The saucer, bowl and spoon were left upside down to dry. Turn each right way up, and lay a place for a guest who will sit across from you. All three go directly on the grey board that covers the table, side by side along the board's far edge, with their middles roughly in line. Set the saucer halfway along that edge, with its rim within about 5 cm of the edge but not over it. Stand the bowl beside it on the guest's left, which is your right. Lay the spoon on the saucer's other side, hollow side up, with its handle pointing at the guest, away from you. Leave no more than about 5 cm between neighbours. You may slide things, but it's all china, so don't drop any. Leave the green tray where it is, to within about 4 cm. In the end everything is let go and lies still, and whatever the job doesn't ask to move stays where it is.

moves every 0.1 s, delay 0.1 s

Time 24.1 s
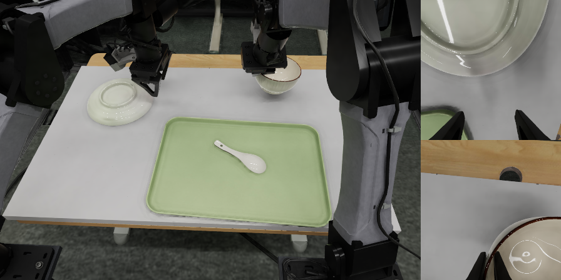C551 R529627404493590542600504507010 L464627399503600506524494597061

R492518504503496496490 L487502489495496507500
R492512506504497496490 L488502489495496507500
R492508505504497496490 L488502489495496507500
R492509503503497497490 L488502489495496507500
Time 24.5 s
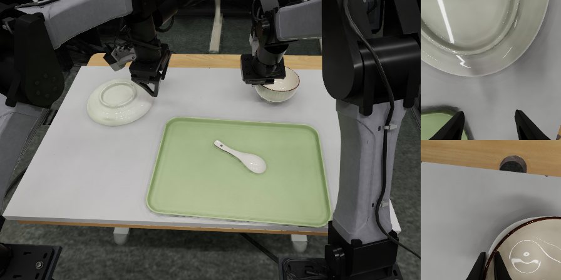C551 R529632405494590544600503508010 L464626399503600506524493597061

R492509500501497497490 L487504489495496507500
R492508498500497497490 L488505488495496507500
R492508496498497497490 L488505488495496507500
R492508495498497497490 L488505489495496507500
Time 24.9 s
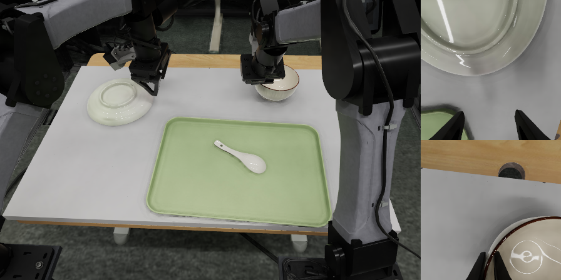C551 R529632407494588546600502508010 L464626399502600506524493597061

R492508495498497497490 L488505488495496507500
R492508495498497497490 L488505488495496507500
R492508495498497497490 L488505488495496507500
R492508495498497497490 L488505488495496507500
R492508495498497497490 L488505488495496506500
R492508495498497498490 L489505489495496506500
R494506496498498499490 L491505490495497505500
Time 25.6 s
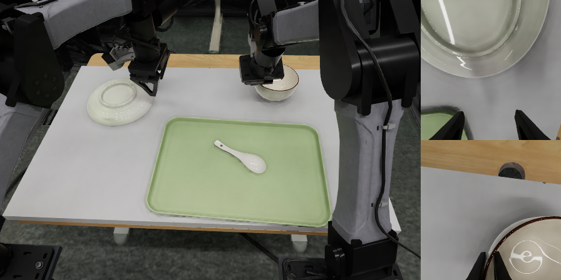C551 R529633406497588547600499509010 L462626399500600506522495597061

R495505496498498501490 L493504491496498504500
R495505496498498501490 L494504492496499503500
R495505496497498501490 L495504493497499503500
R495505496497498501490 L495504493497499503500
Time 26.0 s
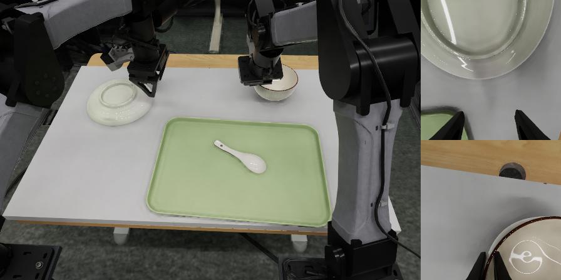C551 R529633406497588547600498509010 L462626398499600505521495598061

R495505496497499501490 L495504493497499503500
R495505496498499501490 L495504493497499503500
R495505496498499501490 L495504493497499503500
R495505496497499501490 L495504493497499503500
R495505496497499501490 L496503494497499502500
R495505496497499502490 L498502496
R495505495497499502490 L498501497
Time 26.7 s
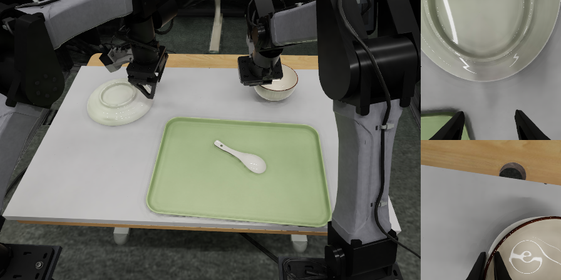C551 R529633407498588547600498509010 L461627397497600503520498598061

R495505496497499502490 L499501498
R495505496497499502490 L499501498
R495505496497499501490 L499501498
R495505496498499501522 L499506499
R496504496498499501522 L498510499
R497504497498499501517 L498517500499499501500
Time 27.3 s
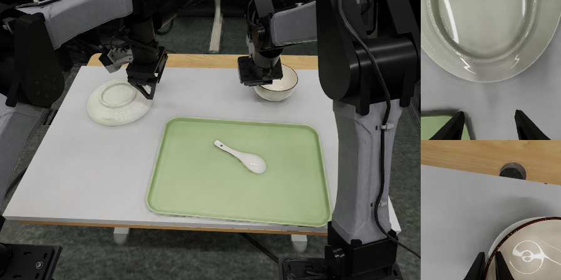C551 R528634406498589546600498509031 L460628396496600501520500598061

R498501498 L500521504501498499500
R498496498 L499521509503497498500
R499492498 L496522511504497498500
R499483497500500501500 L488515515505498498500
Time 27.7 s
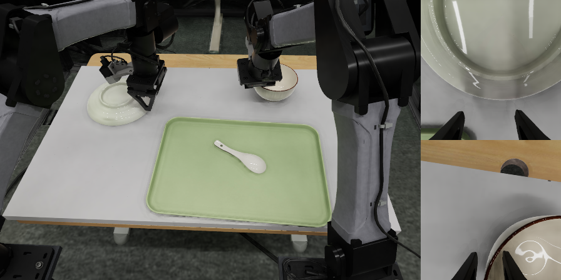C551 R528635406498589546600498509031 L458637393493600496519505598061

R500473495 L481508518506498498500
R500457490 L470499521506498498500
R501439486 L458497521505499499500
R504423480501496501514 L450496519504499501500
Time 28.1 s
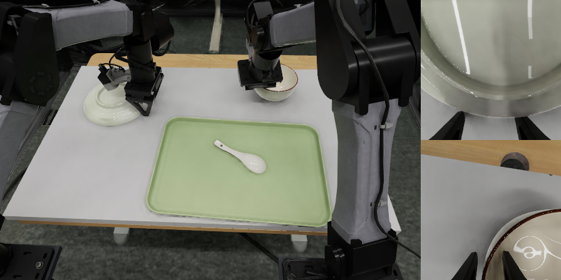C551 R529633403498591542599497510031 L453640395494600498517503598060

R508415475501493500514 L447496517503500503500
R516424462498486498507 L448496515502501504500
R522438450494481497500 L449496513502502504500
R529455439491477496500 L451497512502503504500
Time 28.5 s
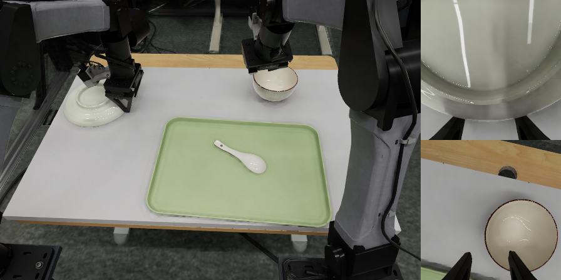C551 R531613397496590544598494520044 L441640399493600498514503599060

R500500500500500500500 L500500500500500500500
R500500500500500500500 L500500500
R495504507 L511500499
R503489500 L509500500
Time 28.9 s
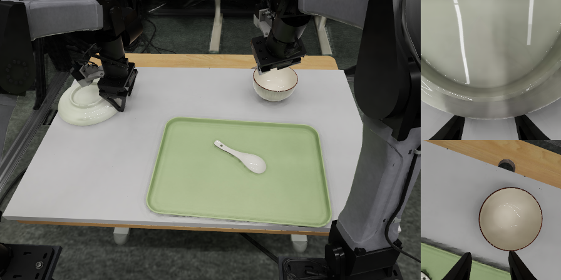C551 R533614394496592540596493526044 L439640399492600498515503599060

R504483500503502501500 L505500501
R503483500503502501500 L503500502
R504483500503502501500 L502500502
R504483500503502501500 L502500502
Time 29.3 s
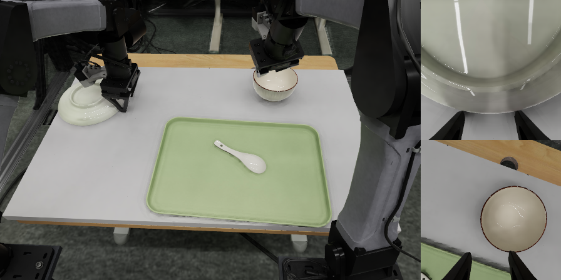C551 R533614394496592540596493526044 L440640398492600498515503599060

R508481492502498501500 L500498503
R512478484501495500500 L499496503
R519474467498489499500 L493494503
R524469453496484499500 L487493504501500500500
R524469438494478500500 L479493505501501501500
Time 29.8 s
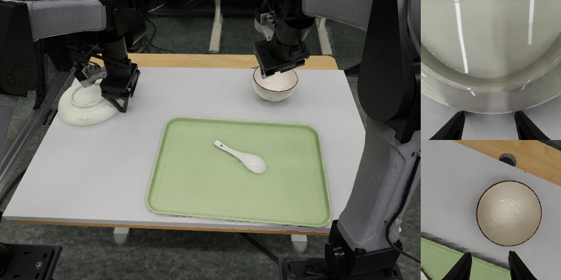C551 R538611389496592539594491533044 L440640398492600498515504599060

R521473429493473500500 L470493506
R516482421492470501500 L463493507502501502500
R512488418491468503500 L461493506502501502500
R506493421492469504500 L464494506502501502500
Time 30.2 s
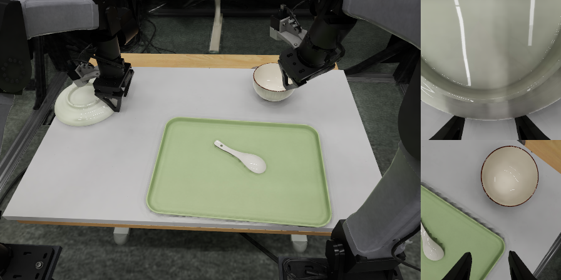C551 R546606370490594532583491555044 L433640399491600497514505599060

R502495424493470505500 L469494507503502502500
R497497436495474506500 L475494508503502502500
R495496446496478507500 L479494507503502501500
R493495463497485507500 L485492507503502501500
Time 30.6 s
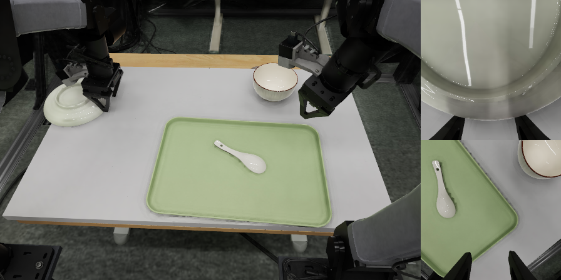C551 R548607353482595524568494574044 L427639399490599496515505599060

R492494474497491506500 L489491506503501501500
R492492481498495505500 L494483505503501501500
R493492484498498505500 L498475505503501501500
R493492484498499505500 L498460505503502499500
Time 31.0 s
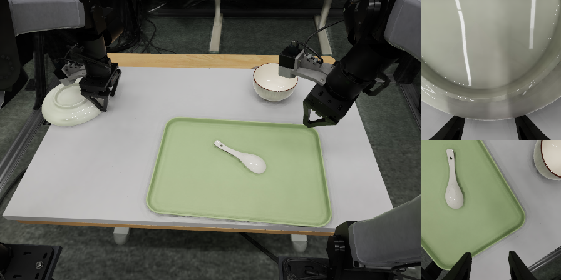C551 R548608351480595523562494578044 L427639399490599496515506599060

R493492484498499505500 L497446505503502497500
R493492484498499505500 L486444505504505490532
R493492484498499505500 L476445503504509483532
R493491484498500505500 L462455500507513473517
